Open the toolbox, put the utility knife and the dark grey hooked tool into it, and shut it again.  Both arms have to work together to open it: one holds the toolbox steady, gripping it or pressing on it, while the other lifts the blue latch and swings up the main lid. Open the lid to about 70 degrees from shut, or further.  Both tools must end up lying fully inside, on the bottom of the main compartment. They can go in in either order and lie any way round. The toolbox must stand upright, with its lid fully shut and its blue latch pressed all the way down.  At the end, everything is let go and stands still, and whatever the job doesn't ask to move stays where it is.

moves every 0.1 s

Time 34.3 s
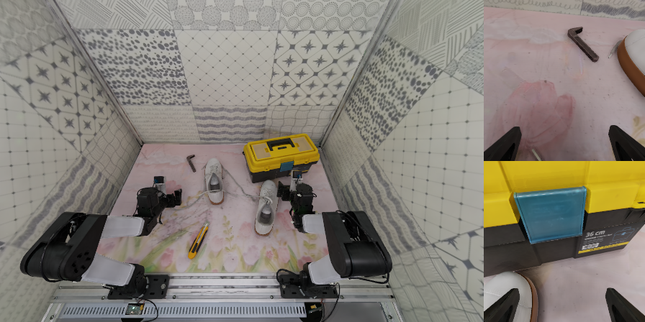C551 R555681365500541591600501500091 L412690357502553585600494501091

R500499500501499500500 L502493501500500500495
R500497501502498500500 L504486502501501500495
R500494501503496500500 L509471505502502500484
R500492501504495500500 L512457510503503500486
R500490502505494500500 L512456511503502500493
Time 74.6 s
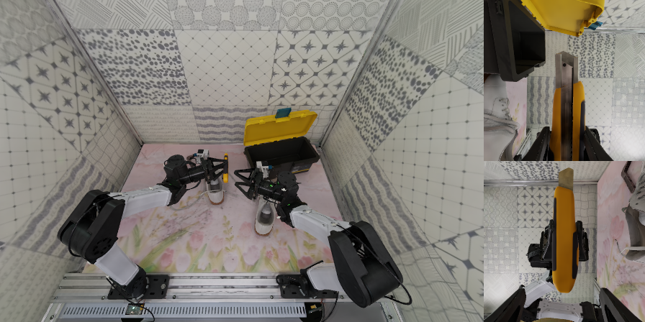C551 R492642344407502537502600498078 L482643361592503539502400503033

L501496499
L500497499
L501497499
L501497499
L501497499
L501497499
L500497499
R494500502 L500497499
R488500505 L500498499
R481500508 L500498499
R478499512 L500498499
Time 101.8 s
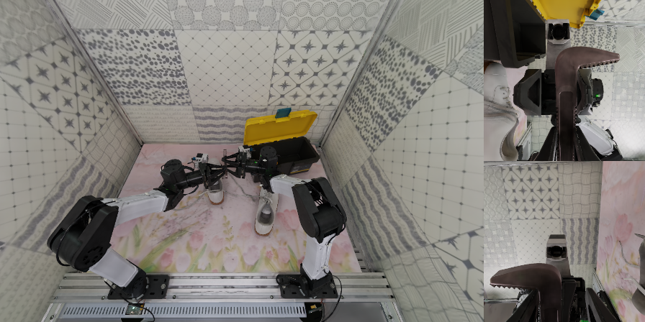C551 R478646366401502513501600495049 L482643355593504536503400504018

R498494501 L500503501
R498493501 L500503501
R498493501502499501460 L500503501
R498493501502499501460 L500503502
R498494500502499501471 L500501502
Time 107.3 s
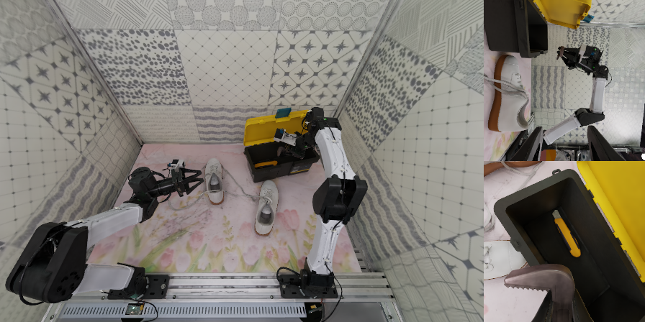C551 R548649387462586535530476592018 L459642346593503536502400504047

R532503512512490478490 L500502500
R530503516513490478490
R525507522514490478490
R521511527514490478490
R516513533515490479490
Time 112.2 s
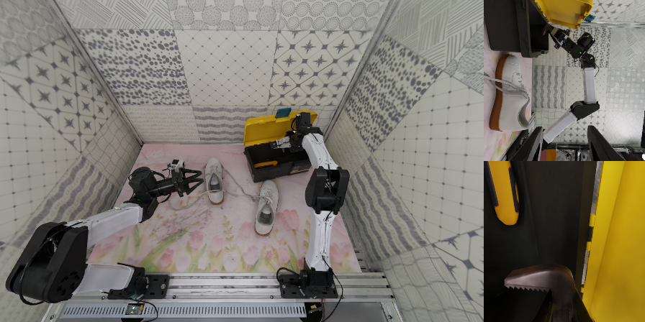C551 R558667416492580559481441578018 L459643346593504536502400504047

R502552503487496508490
R505550498487496509490
R506544498489496509490
R503530496491497508490
R501527496492497508490
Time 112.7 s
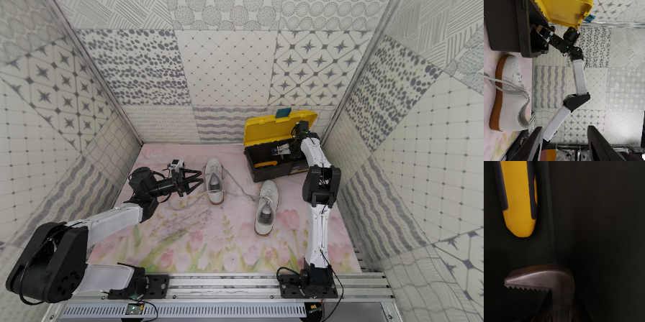C551 R560684417485586548482450584018 L459643346593504536502400504047

R499524496493497507490
R499525495494497507490
R500523493494498506490
R501521493494498506490
R501521494494499506490
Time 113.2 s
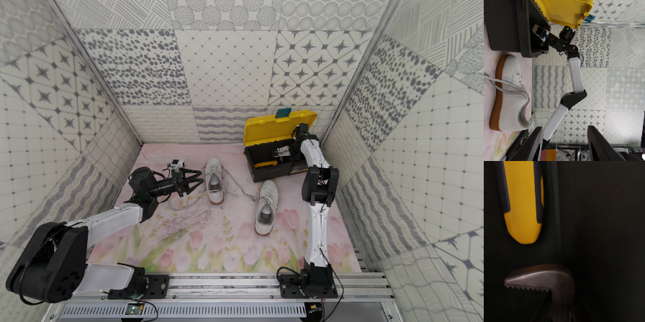C551 R560690418481587546482451586018 L459643346593504536502400504047

R501522494494499506490
R501520494494499505490
R500515495495499505490
R501512495496499505490
R501513495496499505490
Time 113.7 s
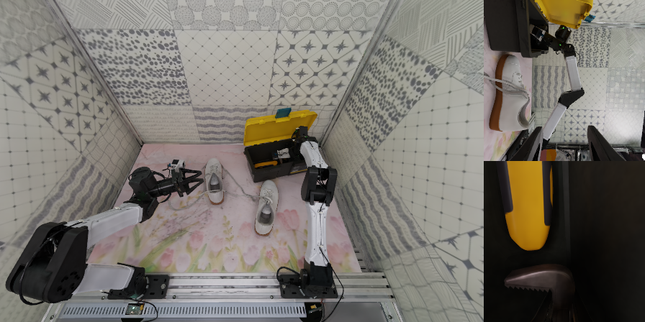C551 R560694418480588543483453587018 L459643346593504536502400504047

R500513494496499505490
R500513494496499505490
R500511494496499504490
R500510494496499504516
R500510494496499504516
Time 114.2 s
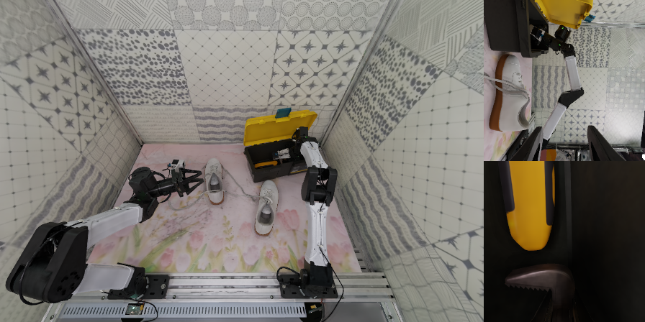C551 R560695417479588543483453587032 L459643346593504536502400504047

R500510495496499504513
R500510494496499504500
R501512493495499504500
R501515491494500504500
R501515491494500504500
R501516491494500504500
R500515491494500504500
R500516491494500504500
R500515491494500504500
R500516491494500504500
R500516491494500504500
R500515491494500504500
R500516490494500504500
R500516490494500504500
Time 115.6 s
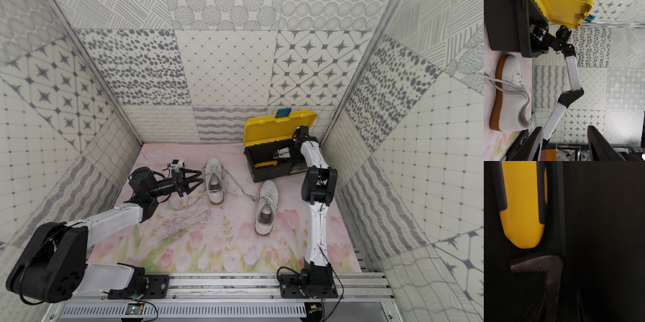C551 R560694419478587545483451586032 L459643346593504536502400504047

R500516490494500504500
R500516490493500504500
R500516490493500504500
R500515490494500503500
R500513491494500503500
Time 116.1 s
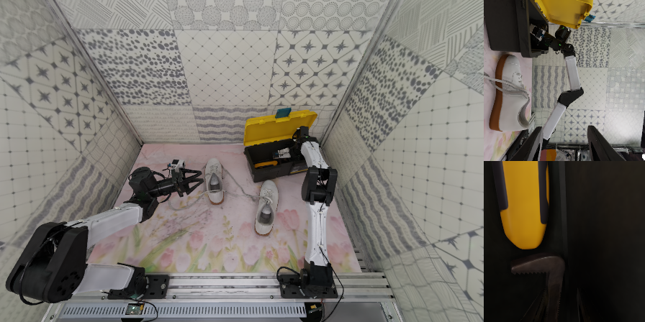C551 R560695418477587544483452586032 L459643346593504536502400504047

R500512491494500502500
R500512491494500502500
R500512491495500502500
R500512491495500502500
R500512491495500502500
R500510492495500502500
R500508493496500502500
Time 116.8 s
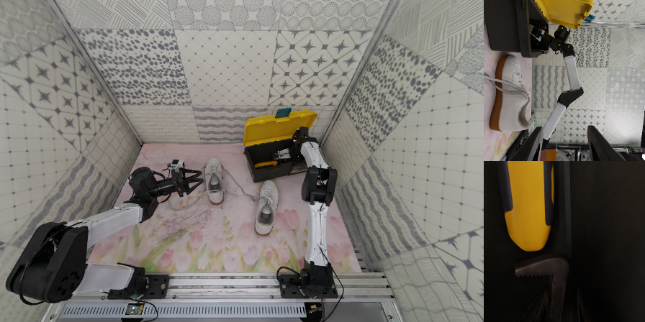C551 R560696418477587543483453587032 L459643346593504536502400504047

R500508493496500502500
R500508493496500502500
R500508493495500502500
R500508493495500502500
R500508493496500502500
R500509493496500502500
R500509493496500502500
R501508494496500502500
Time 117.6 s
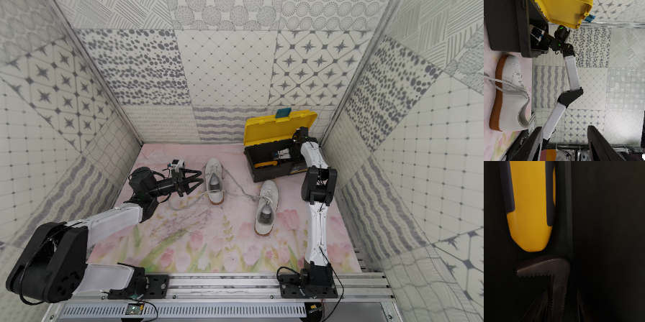C551 R560696418477588543483453587032 L458643346593504536502400504047

R501508494496500502500
R500500494497500501500
R499492494498500500500
R496472494502501497500
R494452494505502495500
R494431493509504492500
R492412497515504490500
R494429498513504492500
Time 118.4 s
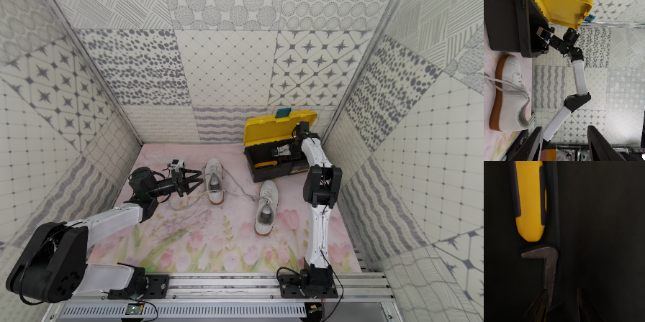C551 R558680415483586549481449583032 L458643346593504536502400504047

R497434497514506492500
R499440494513508492500
R501447486511511500500
R501443485511513508500
R503446484511514516500
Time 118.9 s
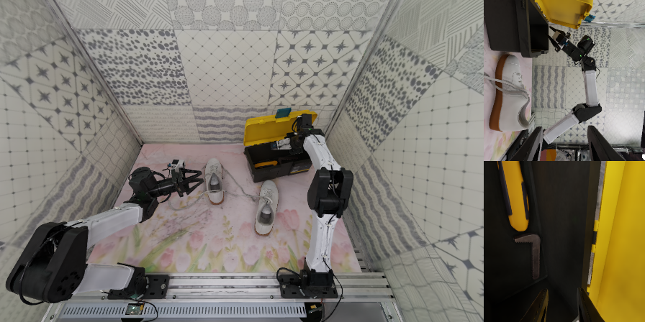C551 R556662410489579560486439578032 L458643346593504536502400504047

R503451485510515521500
R503458484508514524500
R503460484507514525500
R500458484508513526500
R498457483508513527500
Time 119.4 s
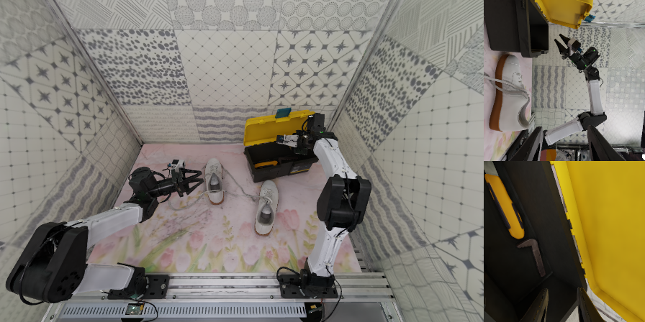C551 R559651402480571568519435573032 L458643346593504536502400504047

R498455484508512527500
R498455485509512528500
R498457487509512528500
R498459487508512528500
R497459492508512527500
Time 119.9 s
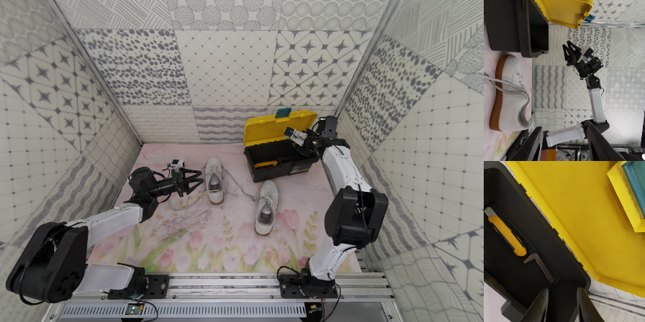C551 R559641397472560575546440565032 L458643346593504536502400504047

R498459494508512527500
R497462497508512527500
R498463499508512527500
R498464503509513527506
R499463505509513527506
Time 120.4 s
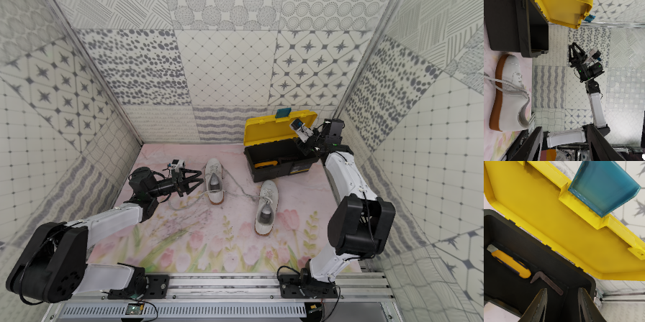C551 R559635396469547582572455553036 L458643346593504536502400504047

R499462505509513527505
R499461505510513527500
R499460505510513527500
R500460505510513527500
R499460505510513526500
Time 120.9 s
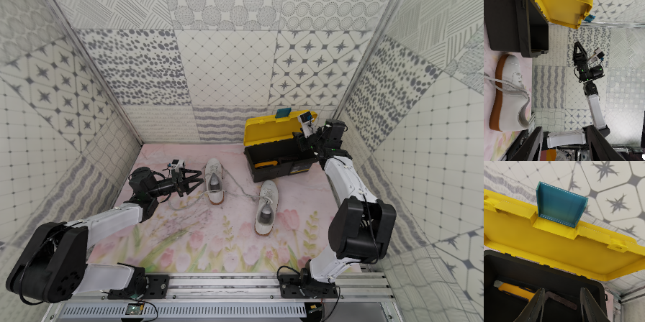C551 R559629399470534589589478539039 L458643346593504536502400504047

R499461505510513526500
R498462510510513523505
R498463514509512520505
R500468512508509514500
R501474514506507509500
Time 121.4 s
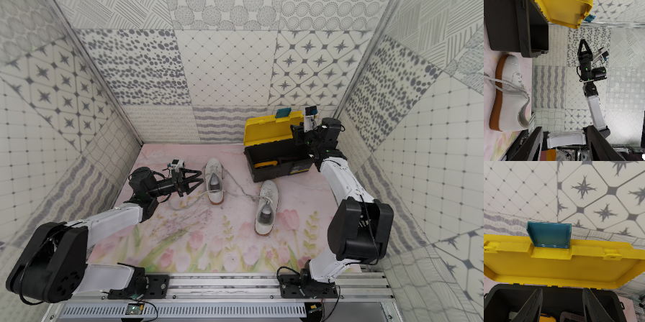C551 R557622402473523594596497528044 L458643346593504536502400504047

R503478517506505505500
R501483518505504503500
R500488516504503502500
R499489514503503502500
R500487511503503502500
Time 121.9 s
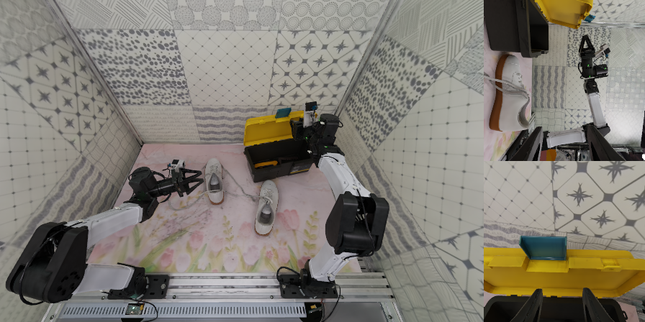C551 R556620406474520594596500527044 L458643346593504536502400504047

R501487511503503501500
R501488511503503501500
R500491512502503501500
R500494509502503501500
R501494507501503501500
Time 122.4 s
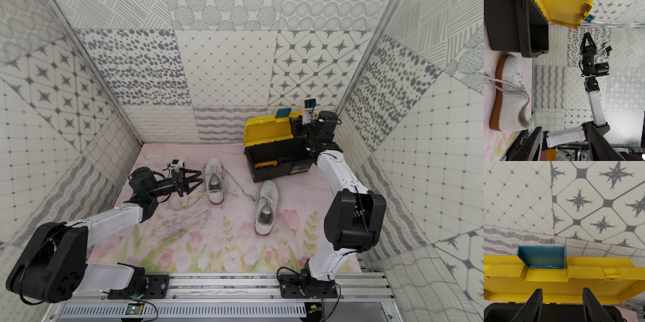C551 R556619409475519595597499526044 L458643346593504536502400504047

R502493505501502501500
R502493505501502501500
R502494504
R502495504
R502495504
R502495504
R502495504
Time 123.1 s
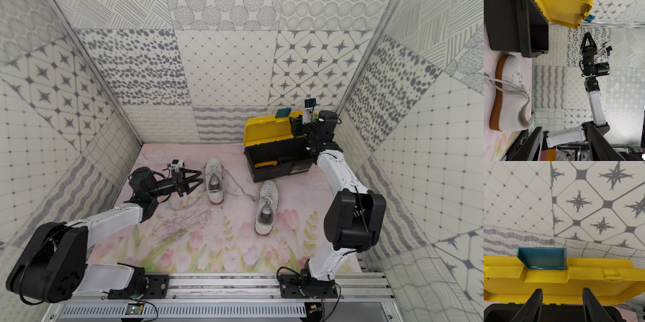C551 R556618409475519595597499526044 L458643346593504536502400504047

R502495504
R502496503
R502497503
R502497503
R502497503
R502497503
R502497503
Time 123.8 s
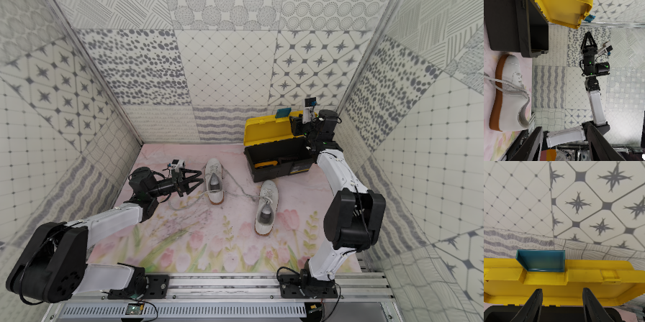C551 R556617410475518595597499526044 L458643346593504536502400504047

R501497502
hold
hold
hold
hold
R497502506
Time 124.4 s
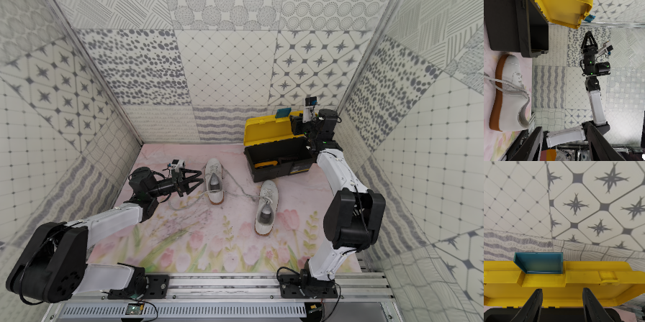C551 R556617410476518595597500524044 L458643346593504536502400504047

R496504512501501500500
R494506519
R494507521
R497503518
R499499514
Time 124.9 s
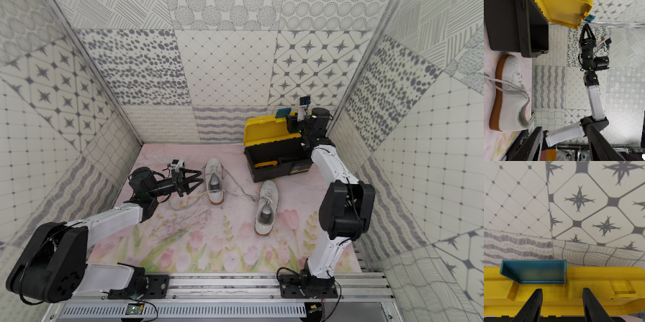C551 R554621417476519595597500524044 L458643346593504536502400504047

R499497511
R498496511
R498498510
R498500509
R499500508
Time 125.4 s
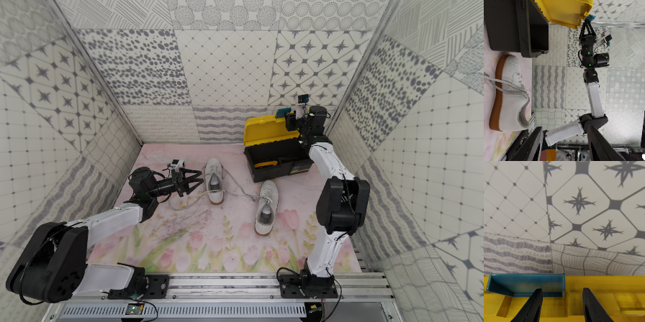C551 R553621421477518596597500524044 L458643346593504536502400504047

R499500508
R499499507
R499500505501501500495
R500500502501501500495
R500499501501500500494
